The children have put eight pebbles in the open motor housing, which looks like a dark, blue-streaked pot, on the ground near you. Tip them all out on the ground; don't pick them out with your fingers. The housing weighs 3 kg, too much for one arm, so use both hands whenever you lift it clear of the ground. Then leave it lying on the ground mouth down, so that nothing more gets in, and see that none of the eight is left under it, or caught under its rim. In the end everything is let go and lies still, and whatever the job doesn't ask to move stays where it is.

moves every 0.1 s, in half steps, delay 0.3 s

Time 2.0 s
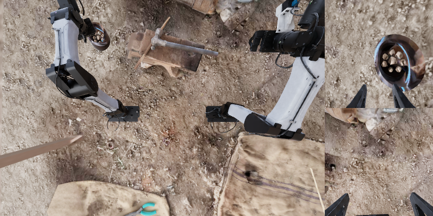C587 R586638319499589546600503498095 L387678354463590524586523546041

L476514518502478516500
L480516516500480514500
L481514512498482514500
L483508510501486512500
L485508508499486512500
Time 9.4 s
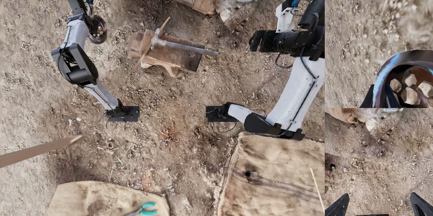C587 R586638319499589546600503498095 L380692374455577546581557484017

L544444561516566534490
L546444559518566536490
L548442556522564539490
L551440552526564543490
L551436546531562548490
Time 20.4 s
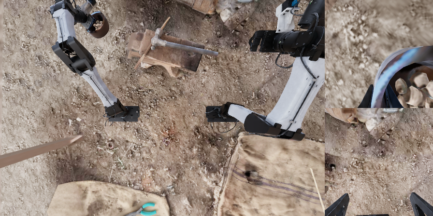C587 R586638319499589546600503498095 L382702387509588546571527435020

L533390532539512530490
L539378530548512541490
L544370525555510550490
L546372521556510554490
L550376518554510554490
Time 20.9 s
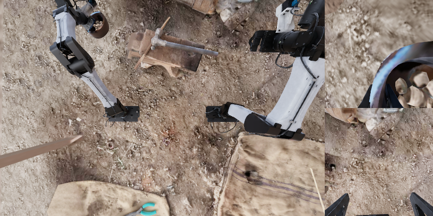C587 R586638319499589546600503498095 L382700386501584554569539439020

L553382514554510554490
L555388510554514554490
L560392506554516554490
L562398503552520554490
L562404501552522554490
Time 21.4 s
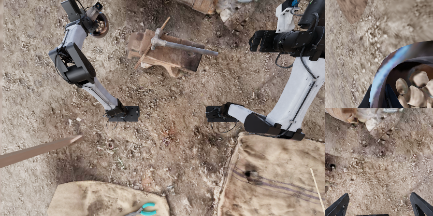C587 R586638319499589546600503498095 L385692383478567571554569452020

L564410499548528554490
L567418497547530553490
L567426495543532553490
L567432493542532555490
L563442491536528554490
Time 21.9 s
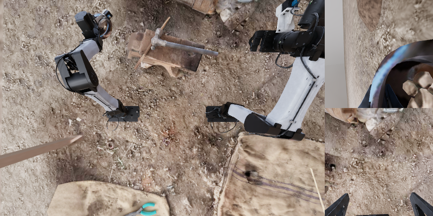C587 R586638319499589546600503498095 L392686379468541586529590468020

L562450487535526552490
L556452484535520550490
L552456484533516546490
L544456487532512540490
L535464490523510529490
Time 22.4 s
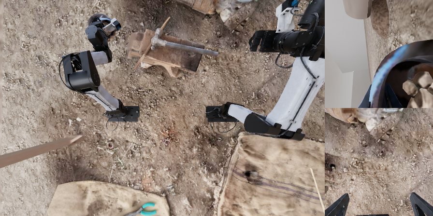C587 R586638319499589546600503498095 L399684376472517594499598482020

L529468495518508520490
L523474496513508513490
L523480496511508511490
L523484496509508509490
L521486496507506507490
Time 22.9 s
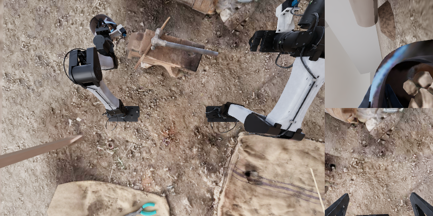C587 R586638319499589546600503498095 L404684373474504596482598491020

L518486498506506505490
L516486500506506503490
L516486500504506502490
L516486500504506502490
L516486502504506500490
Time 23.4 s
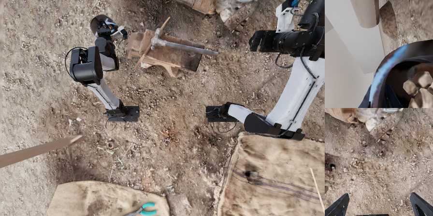C587 R586638319499589546600503498095 L404684373474501597479598494020

L516486502504506500490
L514486502504506500490
L514486502504506500490
L514486502504506500490
L514486502504506500490
L512486501
L510486501
L510488501
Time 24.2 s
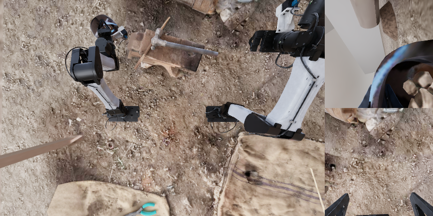C587 R586638319499589546600503498095 L405684373475500597478597494020

L508486501
L508486501
L508488503
L506488503
L506488503
L506488503
L506488503
L506488503
L506488503
L506488503
L506488503
L506488503
L506490503
L504490502
L504490502
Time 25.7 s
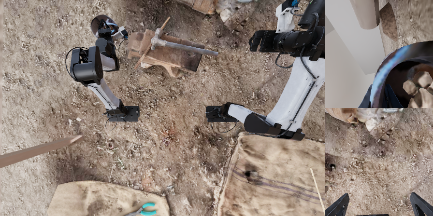C587 R586638319499589546600503498095 L405684372475500597478597494020

L504490502
L504490502
L504490502
L504490502
L500498498501500492519
L497506494498496486519
L495508489497494474519
L486526482491488471500
L485528474488486462500
L481532470487482456500
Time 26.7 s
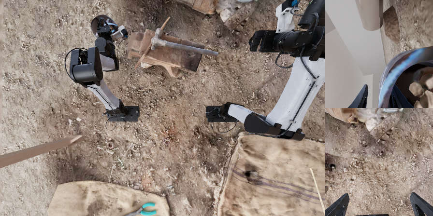C587 R586638319499589546600503498095 L407682372478500597486599497040

L478534465483480452506
L474534463483478450505
L470538461479476449506
L466540460478474447500
L464544458478476447506
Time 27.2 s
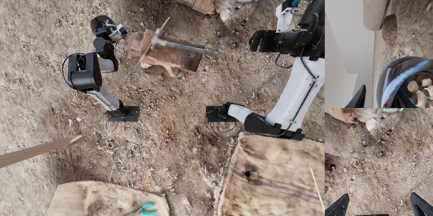C587 R586638319499589546600503498095 L409681369479508597516599495047

L463546456476478447500
L465546454475480449500
L455558449467476450500
L438616439445472450500
L427666446431470464500
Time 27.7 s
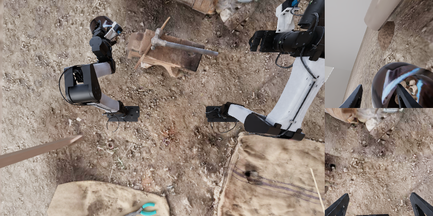C587 R586638319499589546600503498095 L412670365487510599550587498054

L425684454428466480500
L428684460430466492500
L428676462434464501500
L424668462437464505500
L424664462437464507500
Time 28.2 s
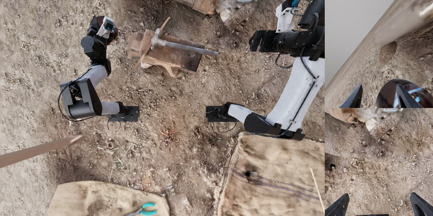C587 R586638319499589546600503498095 L415664362496510599569572496054

L427658464441466508500
L441642467445470506500
L454610459451476489500
L465572452459482471500
L472542447466486458500
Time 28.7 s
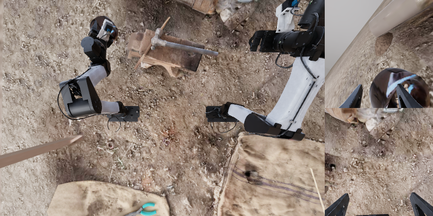C587 R586638319499589546600503498095 L410675360490523597569571490054

L480522442471494449500
L492518441472500445500
L497522439468508442500
L501522440466516442500
L498514443466524444500
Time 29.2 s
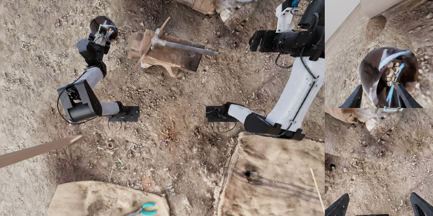C587 R586638319499589546600503498095 L404680352493538592582555484054

L496504447467530448500
L497506451469538454512
L499518454468546458512
L500536460464550460519
L502538466464550458513
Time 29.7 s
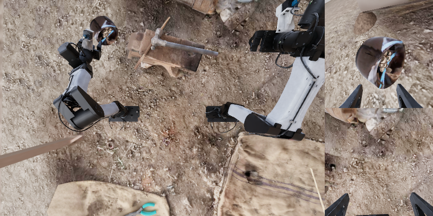C587 R586638319499589546600503498095 L398678344516547587591528468059

L500532482466544458519
L501526488470536461513
L509520487472528465507
L516518486470522463500
L520514486470518461500
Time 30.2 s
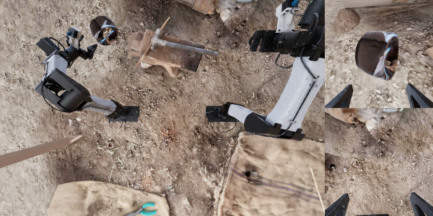C587 R586638319499589546600503498095 L389682346545552573582508443090

L520512486470514461500
L522510482470510463500
L523504476473506469500
L522500478475504473500
L518500482475504473500
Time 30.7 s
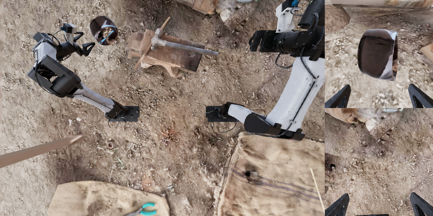C587 R586638319499589546600503498095 L386685350560549563575494434090

L513504489477502473500
L513506489477502473500
L520504482476502477500
L520500480478502480500
L520496478480502484500
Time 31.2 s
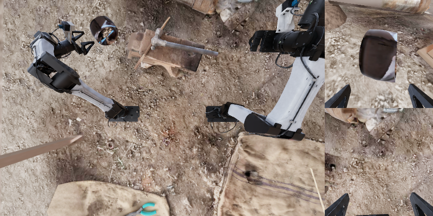C587 R586638319499589546600503498095 L385686351564547561573487433090

L520498478480500484500
L520500478480500484500
L520500478480500484500
L518500480482500484500
L516500482483500486500
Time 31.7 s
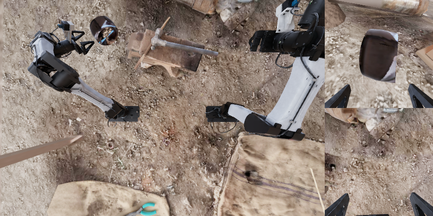C587 R586638319499589546600503498095 L386686351565547560572485433090

L516500484485500488500
L514500485487500491500
L509500489490500495500
L505500494494500497500
L502502496
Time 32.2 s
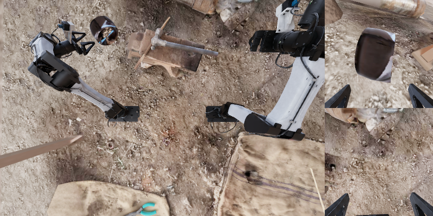C587 R586638319499589546600503498095 L387686350568546557571477434090

hold
hold
hold
L502506504500504498500
L501510508502508496500
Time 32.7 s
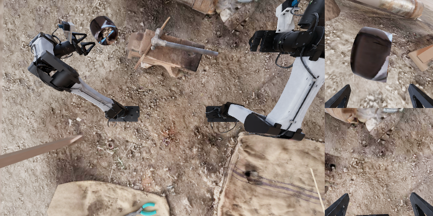C587 R586638319499589546600503498095 L388686349569546556571474434090

L508520523505514492500
L517530532509518491500
L532530536509516489500
L543522533509514489500
L536508524509510491500
L526498523511506493500
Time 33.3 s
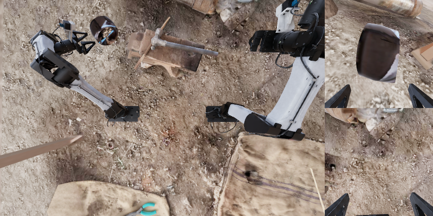C587 R586638319499589546600503498095 L388692353573544551566473430090

L520498520509504493500
L520500516509504493500
L516502516509502495500
L519502514507502495500
L518502516509502495500
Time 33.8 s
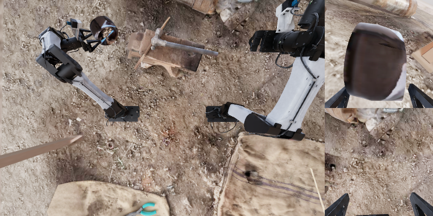C587 R586638319499589546600503498095 L393694357577542548561472426090

L519504514507502495500
L515504512507500495500
L509506509505500492500
L504508504503498492500
L502508502503498492500
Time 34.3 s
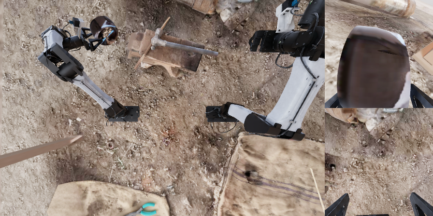C587 R586638319499589546600503498095 L396694358578541547559474424090

L502502502503498494500
L504500504505498494500
L504500504505498494500
L504498504505498494500
L504500502503498494500
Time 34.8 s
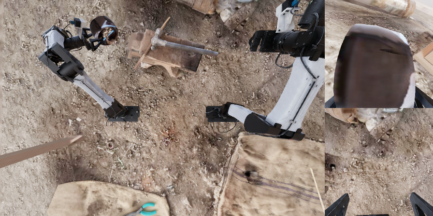C587 R586638319499589546600503498095 L396695359579540547559473424090

hold
hold
hold
hold
hold
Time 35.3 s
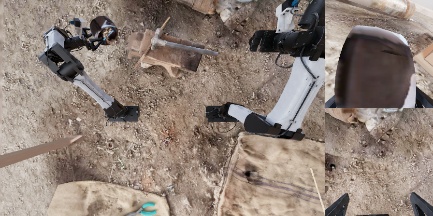C587 R586638319499589546600503498095 L396695359579538548559473424090

hold
L500502500500500500460
L500500500500500500460
L500502500500500500460
L500500498500500500460
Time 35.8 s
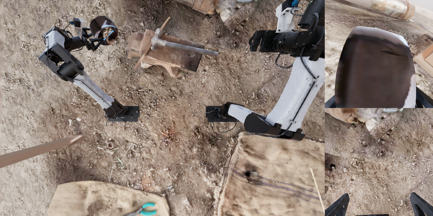C587 R586638319499589546600503498095 L396695359579537548559473424072

L500500498500500500460
L500500498500500500460
L502498500511502511490
L504498500521502524490
L508490503534504536490
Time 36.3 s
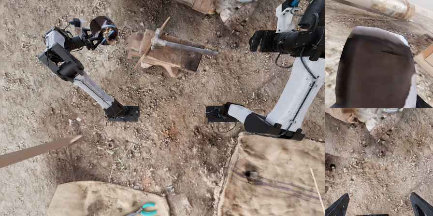C587 R586638319499589546600503498095 L396695359579537549559473424070

L511484505541508549490
L513476507544506559490
L513472507543502563490
L515468506547500569490
L517466506548498576490
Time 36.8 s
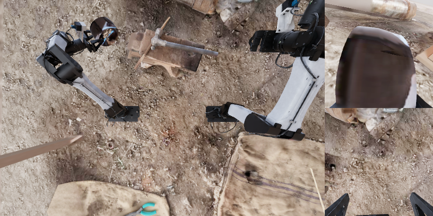C587 R586638319499589546600503498095 L397695357575536556564486424070

L520468502548496578490
L520472500546492577490
L520474502544490575490
L518476502543486571490
L516478504541484567490
